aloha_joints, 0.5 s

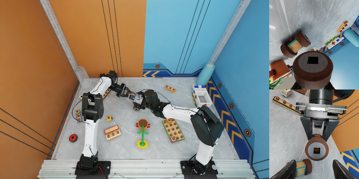R joints 42 106 66 14 -1 -41, 399 54 153, 66 61 -44, 72 -36 60, 65. L joints -9 135 119 -67 54 -56, 452 96 124, -5 -81 -59, 71 -45 55, 31. Camera -135 58 871, 65 1 -76, 0 -100 -1
[-0.165, 2.352, 2.082, -1.177, 0.934, -0.980, 0.32, 0.728, 1.854, 1.152, 0.248, -0.013, -0.723, 0.69]

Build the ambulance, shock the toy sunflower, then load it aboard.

[-0.163, 2.341, 2.078, -1.165, 0.944, -0.988, 0.00, 0.726, 1.773, 1.113, 0.215, 0.008, -0.712, 0.70]
